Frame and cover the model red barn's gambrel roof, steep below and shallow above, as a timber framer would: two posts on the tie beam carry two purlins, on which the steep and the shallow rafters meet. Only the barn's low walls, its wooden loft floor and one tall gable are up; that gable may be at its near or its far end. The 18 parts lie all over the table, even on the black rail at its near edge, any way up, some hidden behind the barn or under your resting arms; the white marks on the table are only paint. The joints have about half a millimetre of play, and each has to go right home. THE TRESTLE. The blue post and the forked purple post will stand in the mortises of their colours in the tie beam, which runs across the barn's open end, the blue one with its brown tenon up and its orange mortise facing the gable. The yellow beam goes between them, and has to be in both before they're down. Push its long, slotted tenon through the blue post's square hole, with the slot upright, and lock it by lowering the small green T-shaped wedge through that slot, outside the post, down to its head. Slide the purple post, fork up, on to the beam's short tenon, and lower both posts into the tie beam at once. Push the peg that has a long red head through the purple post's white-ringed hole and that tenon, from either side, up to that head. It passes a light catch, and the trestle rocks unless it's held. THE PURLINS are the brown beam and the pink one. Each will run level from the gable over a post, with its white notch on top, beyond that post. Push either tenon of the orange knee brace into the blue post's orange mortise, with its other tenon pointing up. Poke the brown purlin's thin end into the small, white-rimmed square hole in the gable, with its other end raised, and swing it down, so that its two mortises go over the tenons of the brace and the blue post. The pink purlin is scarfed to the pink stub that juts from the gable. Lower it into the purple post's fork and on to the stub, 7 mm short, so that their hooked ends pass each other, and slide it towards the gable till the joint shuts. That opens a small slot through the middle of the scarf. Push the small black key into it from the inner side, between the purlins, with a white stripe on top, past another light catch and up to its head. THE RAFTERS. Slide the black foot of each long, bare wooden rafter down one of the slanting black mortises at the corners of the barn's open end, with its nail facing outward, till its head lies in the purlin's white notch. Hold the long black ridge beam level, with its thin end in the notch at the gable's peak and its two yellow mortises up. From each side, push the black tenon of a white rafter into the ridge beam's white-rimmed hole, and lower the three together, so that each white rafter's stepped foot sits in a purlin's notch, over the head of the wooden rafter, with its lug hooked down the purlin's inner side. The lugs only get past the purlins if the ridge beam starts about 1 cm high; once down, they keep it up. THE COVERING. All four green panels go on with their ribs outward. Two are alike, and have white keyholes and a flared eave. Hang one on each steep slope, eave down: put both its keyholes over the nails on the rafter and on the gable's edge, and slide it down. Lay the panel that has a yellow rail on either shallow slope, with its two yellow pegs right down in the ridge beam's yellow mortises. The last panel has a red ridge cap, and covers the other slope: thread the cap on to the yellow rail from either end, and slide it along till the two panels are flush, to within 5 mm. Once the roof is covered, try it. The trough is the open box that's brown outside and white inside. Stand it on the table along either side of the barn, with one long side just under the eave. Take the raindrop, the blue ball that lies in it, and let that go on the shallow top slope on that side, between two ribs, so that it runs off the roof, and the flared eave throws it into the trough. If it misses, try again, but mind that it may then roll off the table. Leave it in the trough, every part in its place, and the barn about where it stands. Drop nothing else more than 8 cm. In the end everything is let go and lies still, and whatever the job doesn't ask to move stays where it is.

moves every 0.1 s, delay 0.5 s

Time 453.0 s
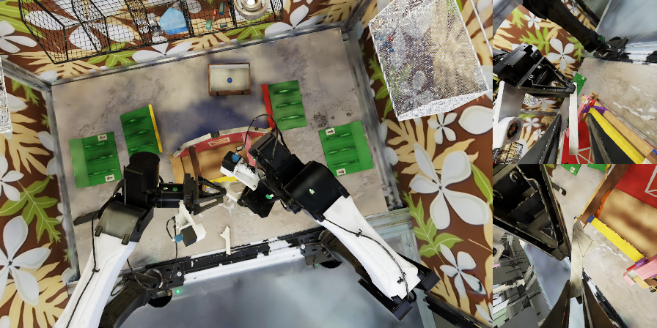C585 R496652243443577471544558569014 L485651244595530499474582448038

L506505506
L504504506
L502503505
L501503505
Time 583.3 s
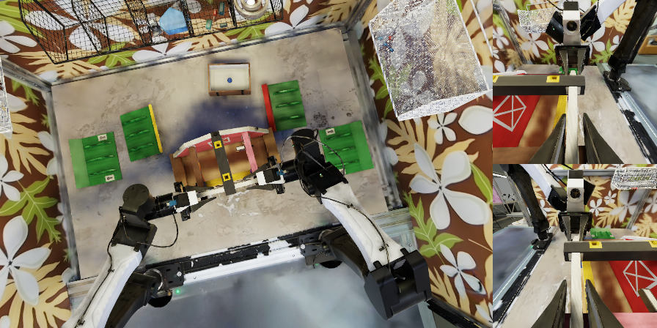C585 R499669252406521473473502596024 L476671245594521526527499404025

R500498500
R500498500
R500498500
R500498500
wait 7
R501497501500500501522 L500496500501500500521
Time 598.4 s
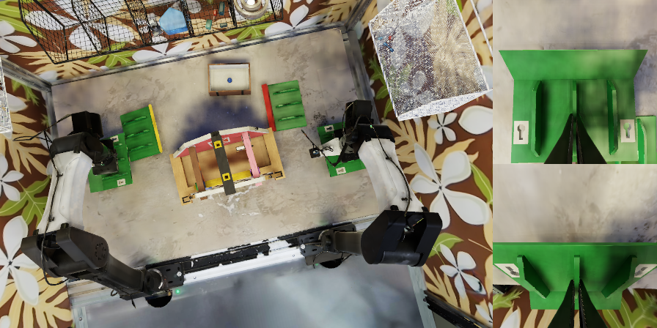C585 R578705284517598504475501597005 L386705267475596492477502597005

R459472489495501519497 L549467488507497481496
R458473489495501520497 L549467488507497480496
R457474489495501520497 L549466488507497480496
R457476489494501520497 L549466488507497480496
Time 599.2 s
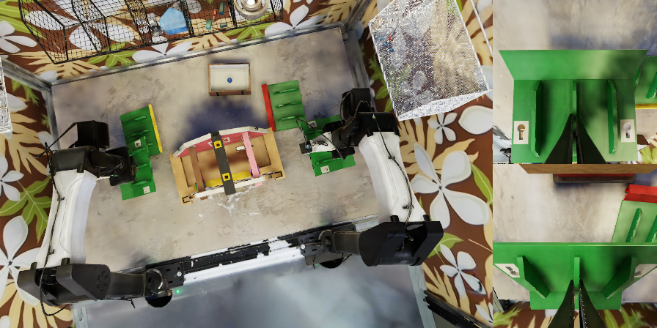C585 R559692283488599498474498596005 L413693262510600501476501597005

R451478489492501524497 L550466492509497479496
R457480490493501521497 L541469496508497482496
R455480491492501522497 L538478500507497486496
R455480492492501523497 L533485505506497489496
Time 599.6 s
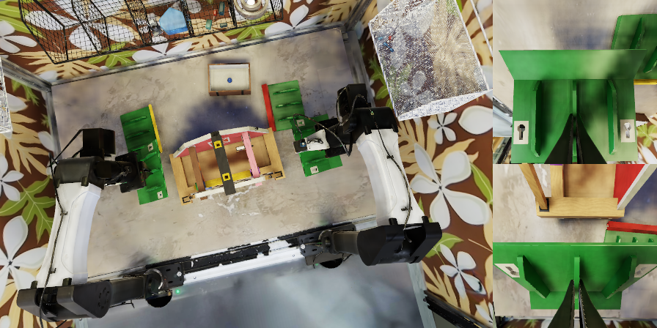C585 R549686282471596494473497596005 L426688258526596505475502597005

R459481493493501521497 L528490505505497492496
R462485493493501519497 L521489505505497494496
R466488495495501517497 L513488506505497495496
R468491496496501515497 L509487505505498496496
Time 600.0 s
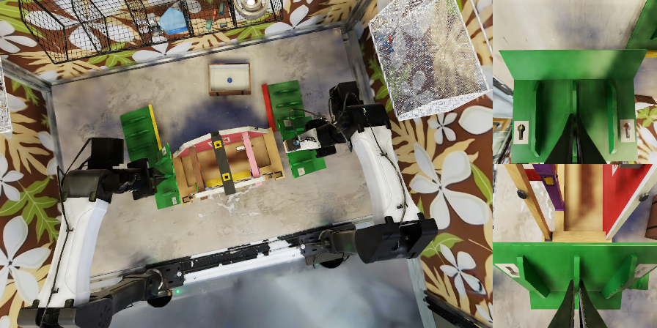C585 R537682281455589489472498596005 L439683255541591509475502597005

R475493497496501513497 L508487504505499496496
R479497495496501510497 L508487502504499496496
R483501494496502507497 L507487501504499496496
R484502492496501506497 L507487501504499496496
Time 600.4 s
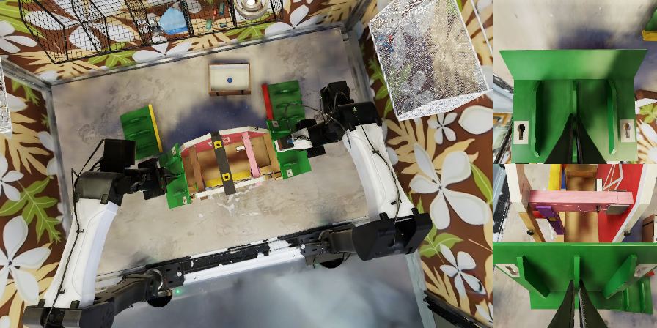C585 R528679279442580484472499596005 L445684256545589510474503596005

R484502492497501505497 L507487501504499496496
R486500493497501505497 L507486501504499496496
R487500493497501505497 L506486501504500497496
R488499494498501505497 L504488500503500498496
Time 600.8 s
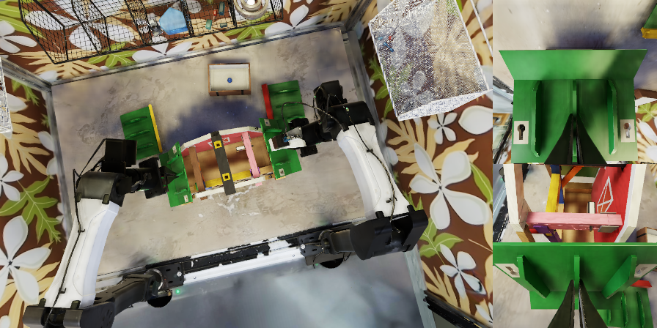C585 R522678280436575483472498596005 L446684257545588511473502596005

R490499494498501505497 L502493500
R491497493498501505497 L500498501
R492495494498501505497
R492494493498501505497
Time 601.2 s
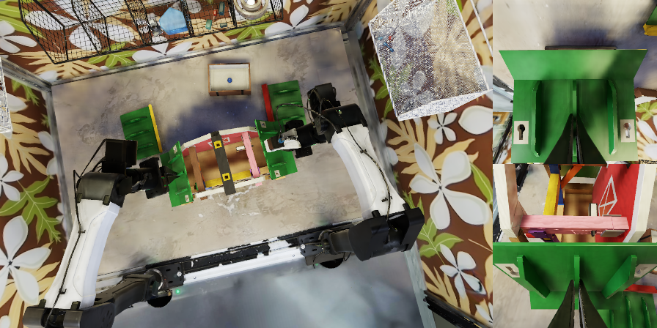C585 R520680279436575482472498596005 L447683257547587512472501596005

R492494493498501505497
R493494493498500505497
R494493494498500504497
R496492496500500503497
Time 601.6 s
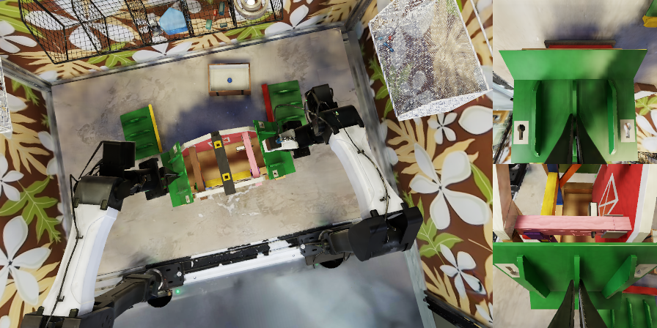C585 R519681279436575483472498596005 L448681257548586514472500596005

R498494497
R500495498
R500497499
R501500500
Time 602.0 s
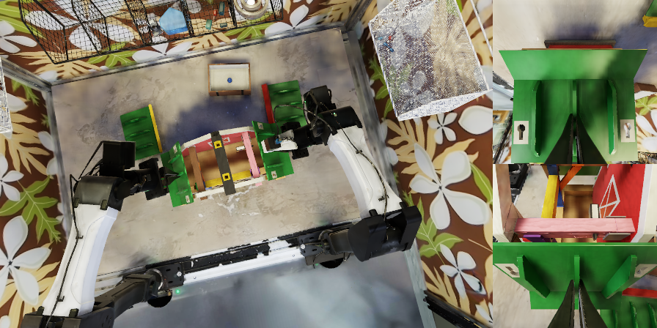C585 R517682278434573482473500596005 L448681257548586514472500596005

hold
hold
R500503500 L501502500
R499504499499500499497 L502503499
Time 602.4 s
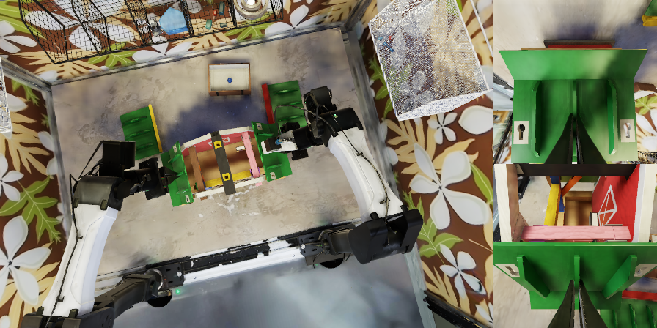C585 R517680277432571482473499596005 L448681257548586514472499596005

R499505499 L502504500
R498506499 L503506500
R499506500 L502506500
R499505501 L502506499
R500504502 L501506499
R500503502 L501507499
R500503502 L501506499
R500503502 L501506499
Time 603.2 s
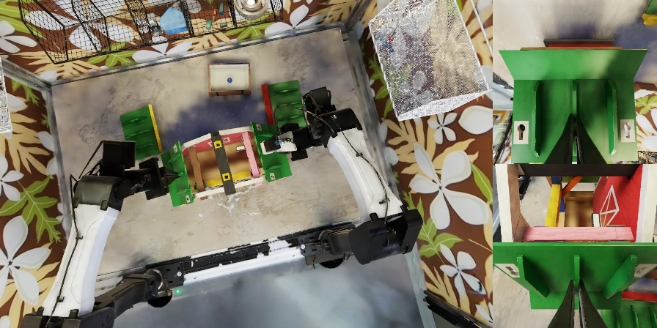C585 R516680277433571481473500596005 L448681257548586514473499596005

R500503502 L501506498
R500503501 L500506498
R500503500 L499504499
R500503500 L499503500
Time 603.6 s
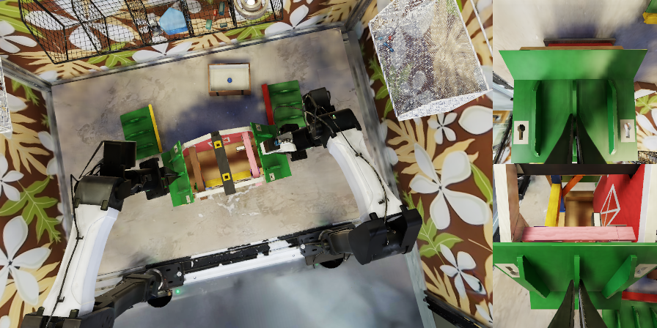C585 R516681276433571481473500596005 L448681257548586514473499596005

R501502500
R501502501
R501502501
R501502500
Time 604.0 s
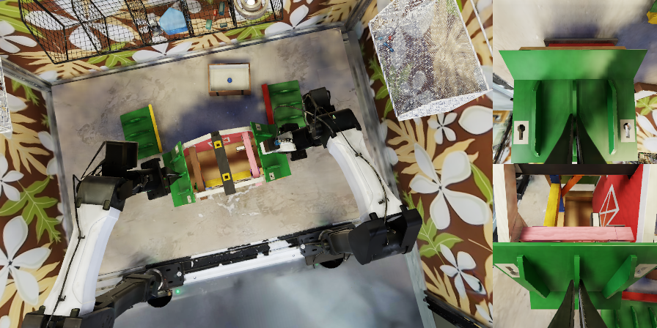C585 R516681277432571482473499596005 L449682256548586514472500596005

R501502500
R501502500
R501502500
R501502501
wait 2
R500502500
R500502500 L501500501
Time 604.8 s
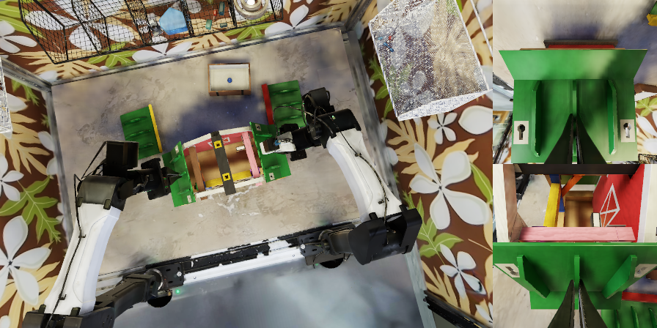C585 R516681277433572481473500596005 L448682257548587514472500596005

R500502500 L502500501
R499503500 L502501501
R498503500 L503500502
R498503500 L503501502
R497502500 L504501502
R496502500 L505502503
R495503499 L506502503
R500500500 L500500500
R500500500
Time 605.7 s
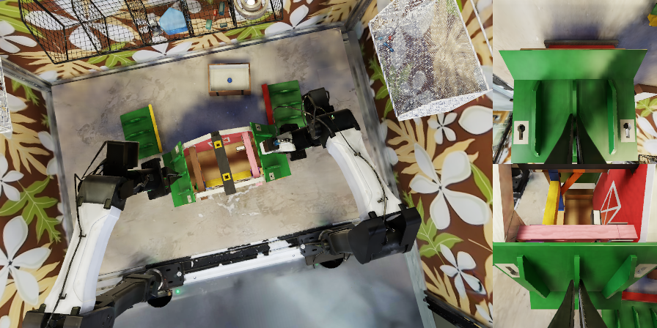C585 R516682277433572481473500596005 L449682257548587514472500596005

hold
hold
R499500501 L499499500
R498500500 L498498500
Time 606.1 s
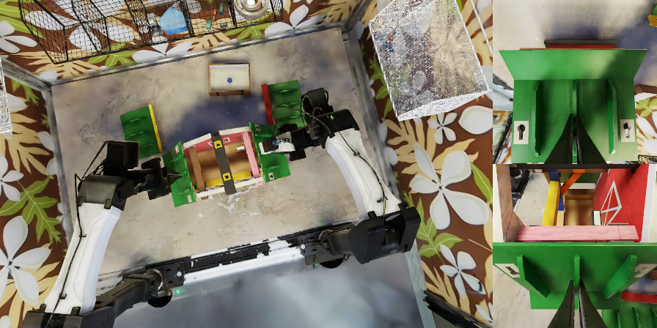C585 R516682277433572481473500596005 L449682257548587514472501596005

R497501500 L499497500
R497501500 L501497500
R496502500 L502496501
R496502499 L501496502
R496502499 L501496502
R496502499 L501496502
R497502499 L501496502
L501496502
L501496502
L501496502
L501496502
L501497502
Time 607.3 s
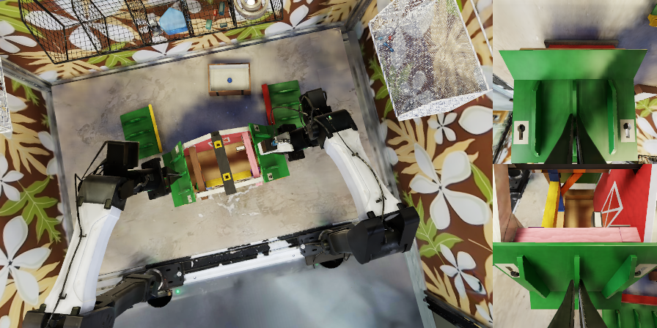C585 R515682277433572481473500596005 L449682257548587514472501596005

hold
hold
hold
hold
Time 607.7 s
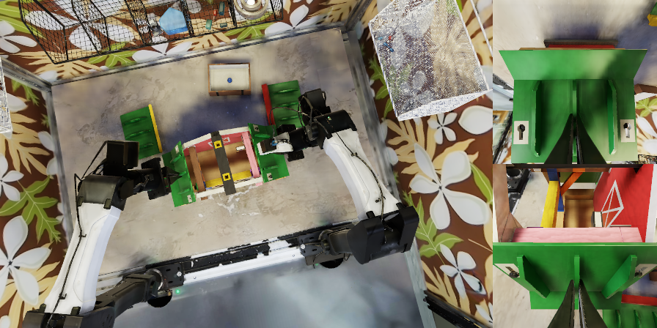C585 R514683277433572481473500596005 L449682257548587514472500596005

R500500499 L501500501
R500501500 L502500501
R501502500 L502501501
R502503501 L503501501
R502504501 L503502502
R503504501 L503502501
R504505501 L504503501
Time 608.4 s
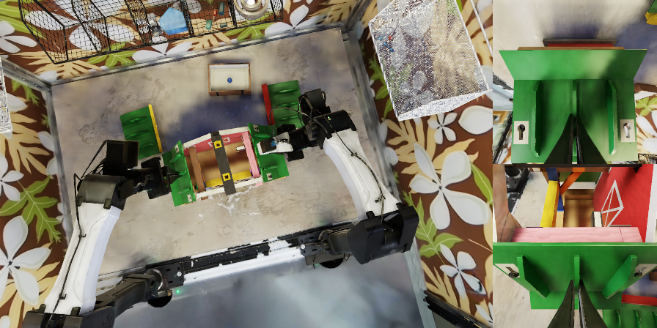C585 R514683277433572481473500596005 L449682257548587514472500596005

R504506501 L505503501
R504507501 L506504501
R500500500 L500500500
R500500500
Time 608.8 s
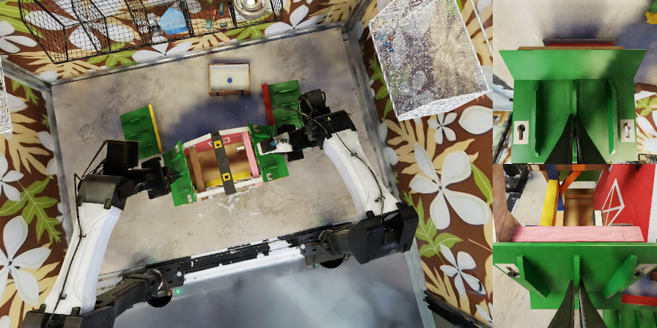C585 R514683277433572481473500596005 L449682257548587514472500596005

hold
R501500502
R501501502 L499501500
R501502502 L498501500
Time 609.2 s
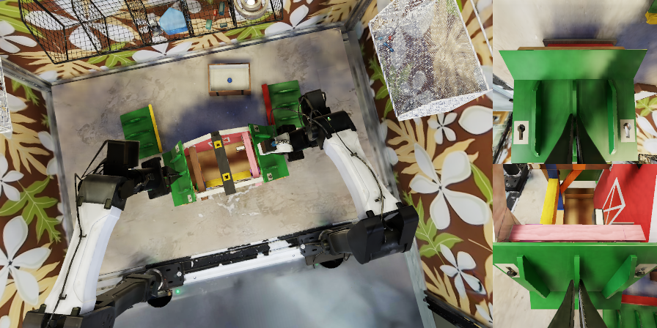C585 R515684277433572481473500596005 L449682257547587514472500596005

R502502502 L499502500
R502503502
R502504502 L501502500
R502505502 L501503499
R502506502 L501503500
R503506502 L501503500
R503507502 L502504500
R503507501 L503504500
R503507501 L503505501
R500500500 L500500500
R500500500
hold
R501500502
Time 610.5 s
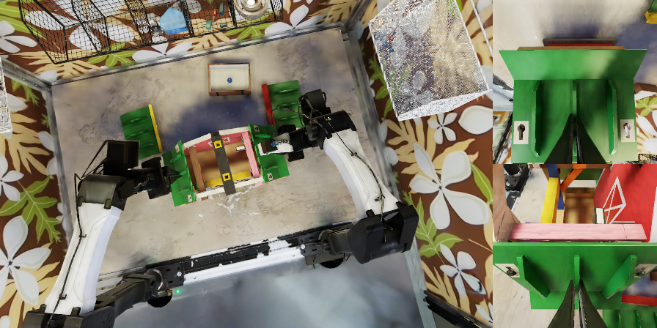C585 R515684277433572481472500596005 L449682257547587514472500596005

R501501502 L499500500
R502502502500501499497 L498499500
R502503502 L498500500
R502504502
R503505502 L499500499
R503505501500501498497 L499501499
R504506501
R504506501
R504506501
R504507501 L499502499
R504507501 L499502498
R504507501 L499502498
R504507501 L499502498
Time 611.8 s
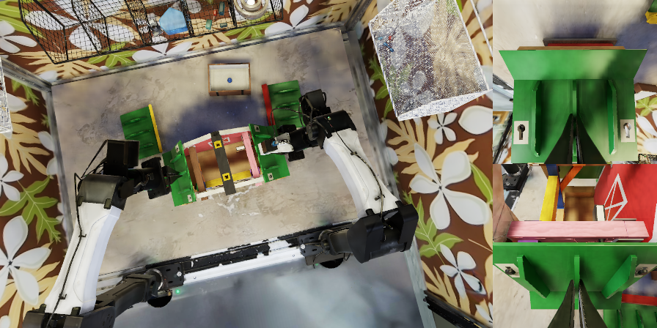C585 R515684277433572481473500596005 L449682257548587514472500596005

R504507501 L499502498
R503506501 L500502498
R502504500 L500501499
R502503500
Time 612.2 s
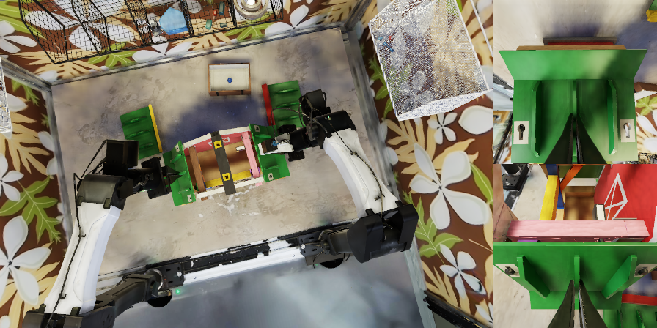C585 R515684277433572481473500596005 L449681257548586514473500596005

R502503500
R502503500
R502503500
R500500500500500500497 L500500500
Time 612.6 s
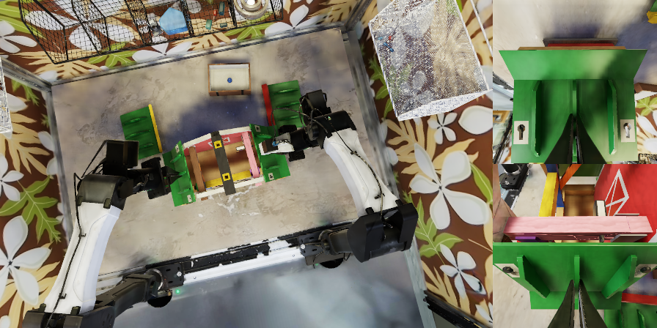C585 R516685277433572481473501596005 L449682257548587513473500596005

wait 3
L501500500
L501500501
L501501501
L501501502
L502501502
L503502501
L503503501
L504503502
L504503502
L505503502
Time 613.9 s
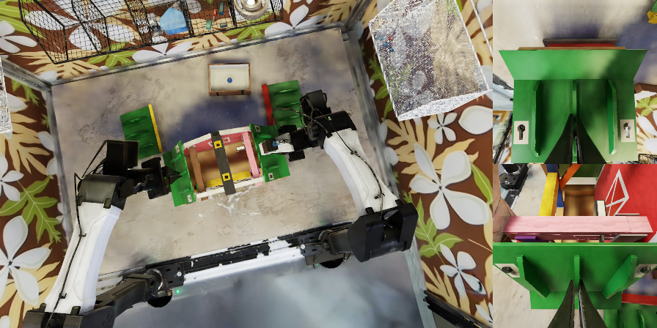C585 R516685277433572481473500596005 L449682257548587514473500596005

L505503502
L504503502
L504503502
L504502502
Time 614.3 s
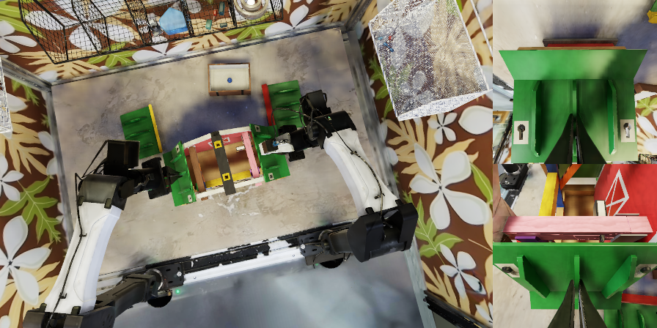C585 R516685277433572481473500596005 L449682257548587514473500596005

L504502501
L503502501
L502502501
L502501501
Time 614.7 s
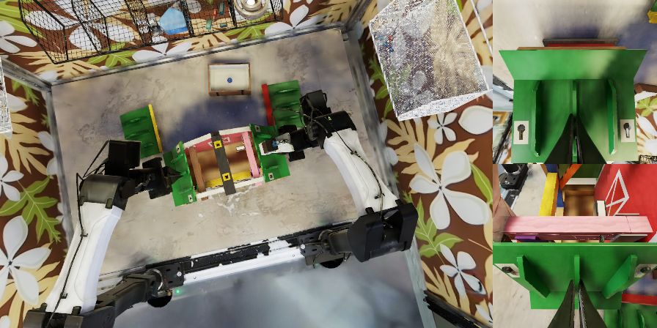C585 R516685277433572481473500596005 L449682257547587514473500596005

hold
hold
hold
hold
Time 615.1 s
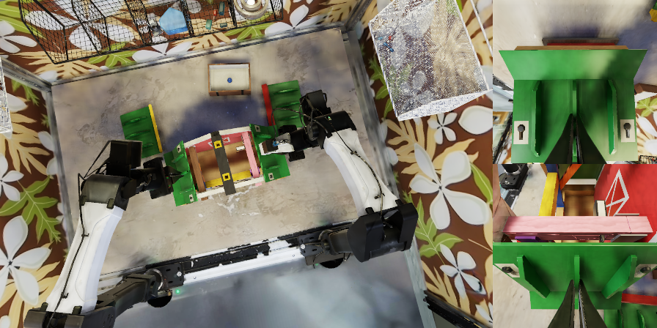C585 R516685277433572481473500596005 L450683257547587514472500596005

L498501498
L498502498
L496504498499499501496
L496505497
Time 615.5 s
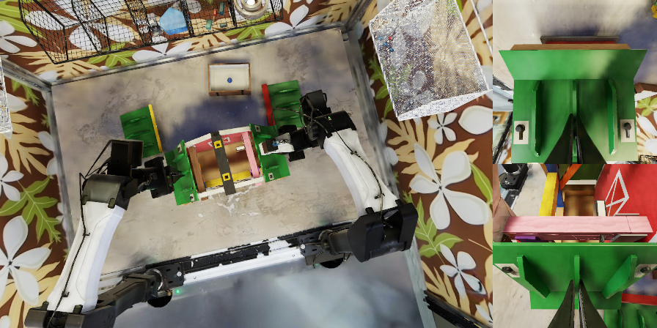C585 R516685277433572481473500596005 L450683258548587514472500596005

L495506497
L495506497
L495506497
L495506497
L500500500500500500496
L500500500
hold
L499498501
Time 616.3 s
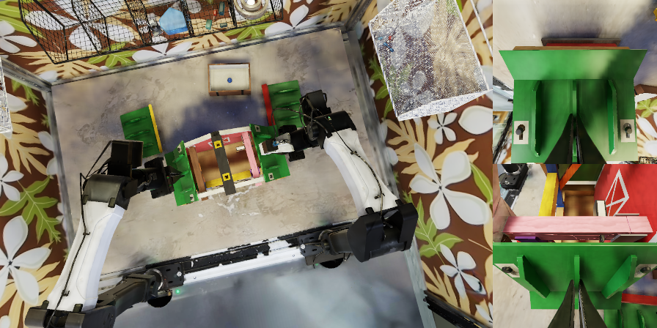C585 R516685277433572481473500596005 L450684257548587514472500596005

L498499501
L497500501501500501496
L497501501
L497502500
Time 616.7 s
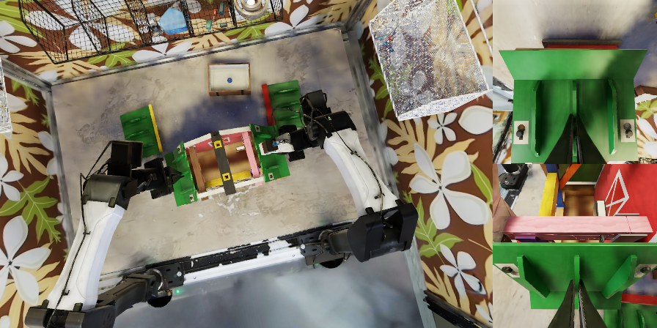C585 R516685277433572481473500596005 L450685257548587513472501596005

L496503500
L496504499
L496504499
L496504499
L496504500
L496504500
L497504500
L497503500
L497503500
L497502500
L497502500
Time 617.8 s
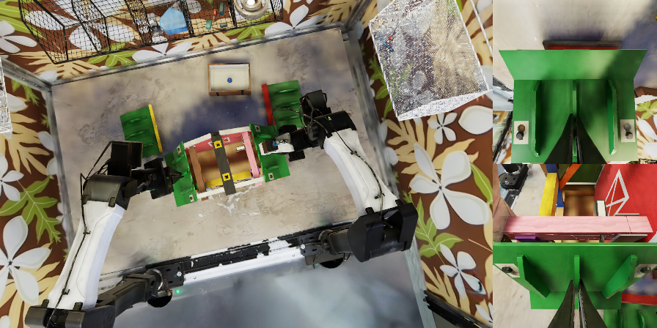C585 R516685277433572481473500596005 L449685257548587513471501596005

L498502501
L498501500
L498501500
L500500500500500500496
hold
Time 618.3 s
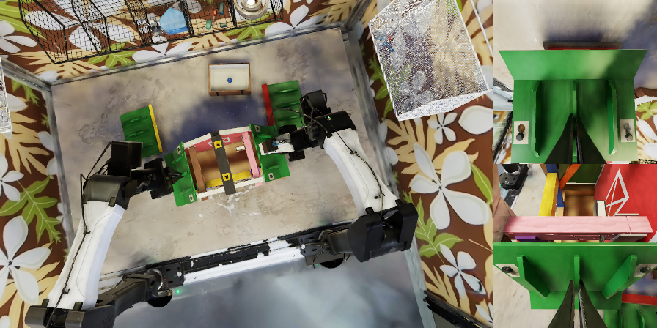C585 R516685277433572481473500596005 L449686257548587513471501596005

hold
hold
R500500500500500500523 L500500500500500500522
R500500500500500500523 L500500500500500500522
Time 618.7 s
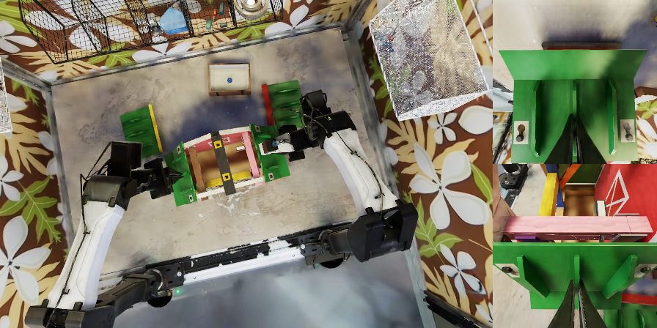C585 R516685277433572481473500596005 L449686257548587514472500596005

R500499500500500500516 L500500500500500500516
R498496499 L501500498
R498495498 L501500497
R498495498 L501500497
R498495498 L500500497
R498495498 L500500498
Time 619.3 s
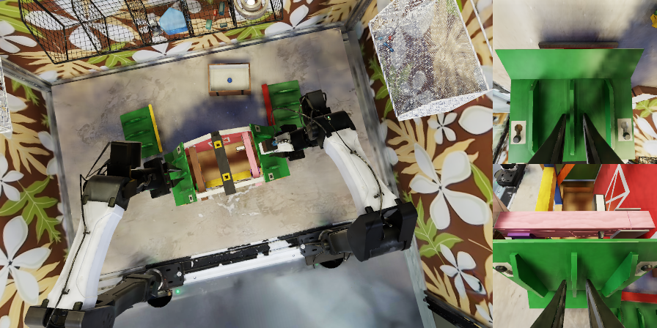C585 R516687277434573482474500596026 L449686258548586515472499596025

R498495498 L500500498
R498496499 L501500498
R498496499
R498496499
R498496500
R499497500
R499497500
R499497500
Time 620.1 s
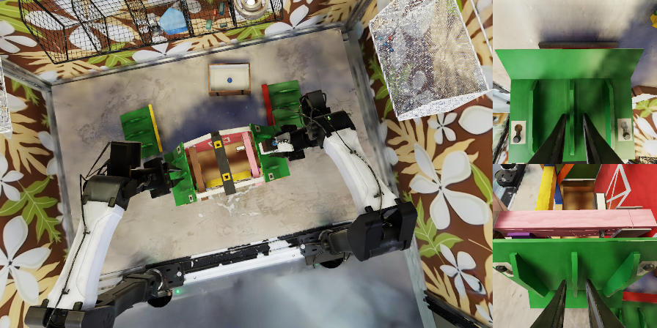C585 R516687277434573482474501597026 L449686258548586515472499596025

R499497500
R499497500
R499497501
R500498501
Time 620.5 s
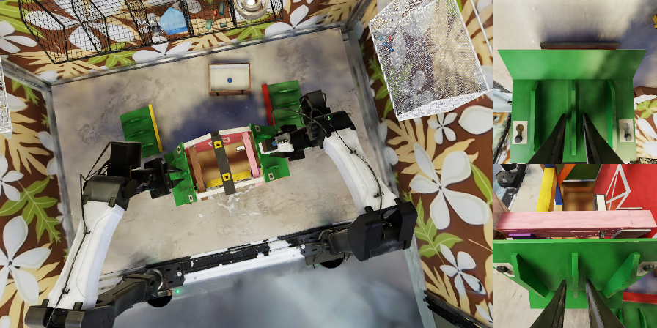C585 R516686277434573481474501596026 L449686257548587514472500596025

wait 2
R505495502 L495492499
R509491503 L491484497
R515485505 L486476497501501501500
R519482505 L482469499504503501500
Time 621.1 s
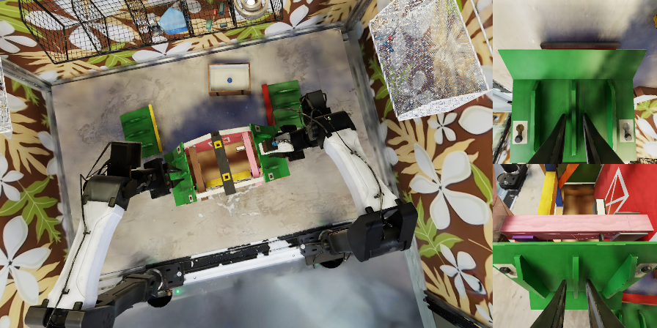C585 R516686277433572481473501596026 L449686257548587514472500596025

R520486516501501497500 L481473505509510503500
R520492525501501493500 L480483506511517505500
R519503535500501490509 L482491508512520506500
R520518539497502486509 L483496509511520506500
R520528536495502485505 L484501509509519506500
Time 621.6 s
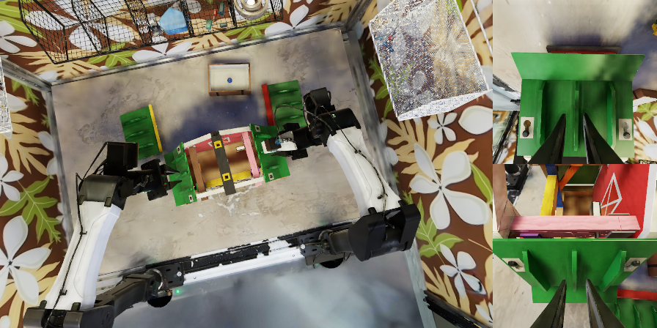C585 R518683278433572482474499596026 L447684256548587512472502596025

R521531535496502484500 L484503510509519507500
R521531536497502484500 L483503511509519507500
R521531536498503484500 L483502511509518507500
R522535536497503484500 L482502511509518507500
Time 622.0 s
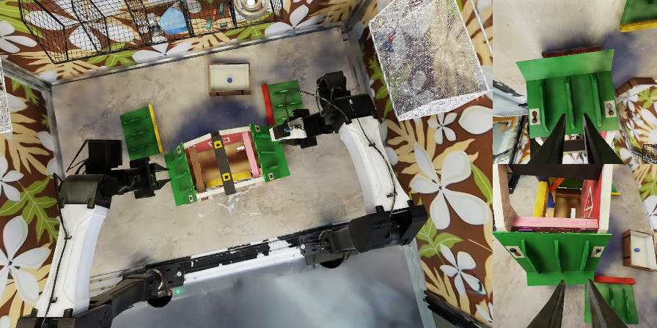C585 R522675288434574488475493597032 L441679257547587515484492598025

R522539535497504484500 L482502511509518508500
R522540534497504485500 L483502511509517508500
R522542533496504485500 L482502511509518508500
R522543534496504485500 L482503511509518508500
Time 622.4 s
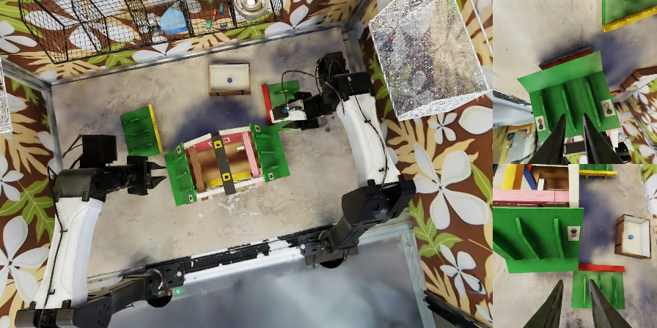C585 R525679301441580490476494597034 L438679259546588514502484599025

R521543531496504486500 L482503511509517507500
R516547521495504487500 L481504512510520508500
R511550512495504489500 L479504513511523509500
R508542505495503491500 L477504515511525509500
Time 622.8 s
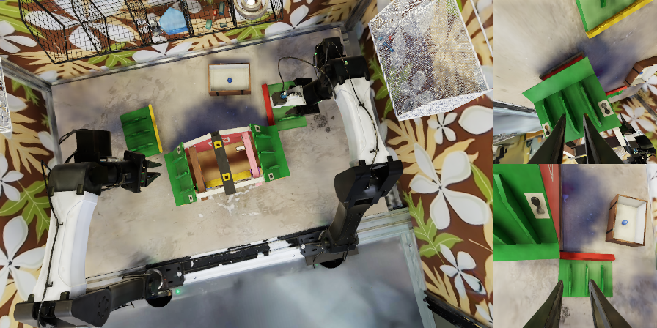C585 R528685313449586494477494597034 L434680261544589513519476595025

R507533504496503493500 L477505515512526510500
R507528503496502494500 L478505513511527510500
R506527501496502494500 L479505512511527510500
R506527501496502494500 L479505513511528510500
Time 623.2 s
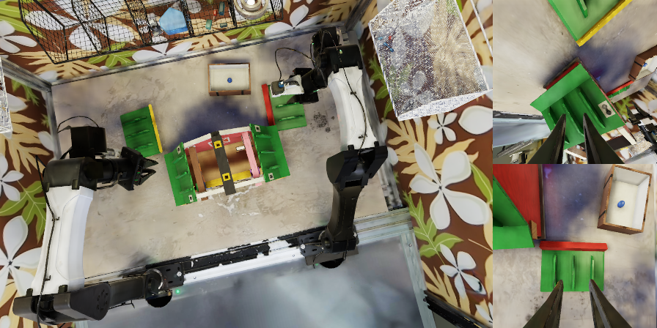C585 R531693323457590496479494597034 L430680263543590513535470589025

R506526501496502495500 L479505513511527510500
R505524500496501496500 L480506513511528510500
R503518499496501497500 L480506512510528510500
R502507499 L481506513510528510510
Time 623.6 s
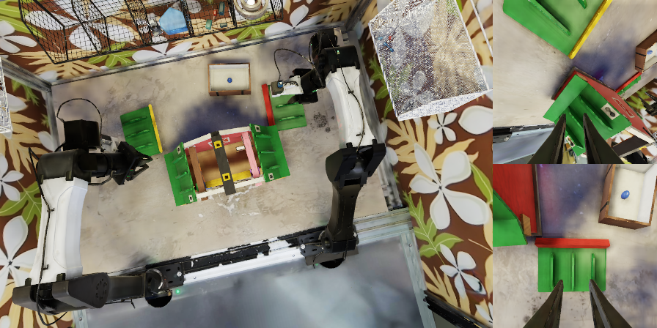C585 R531695324459591496480495598034 L425682266540591513557465574025

L481506513510528509510
R499495500 L482507512510528509505
R499495500 L482507512510528509500
R499495500 L483507511509528509500
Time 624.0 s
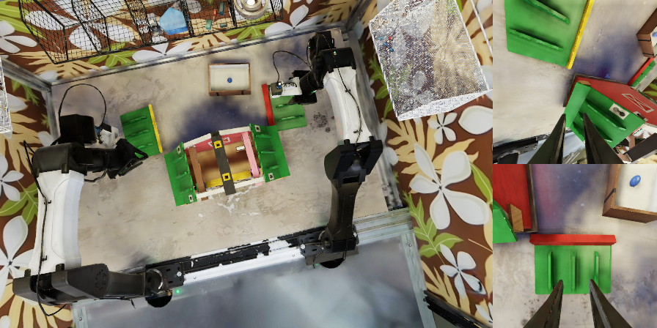C585 R533701324462592494481498598034 L421683269537592512576463554025

R499495500 L484506512509528509500
R499495500 L484507512509528509500
R499495500 L485507512509528509500
R499495500 L485507511508529509500
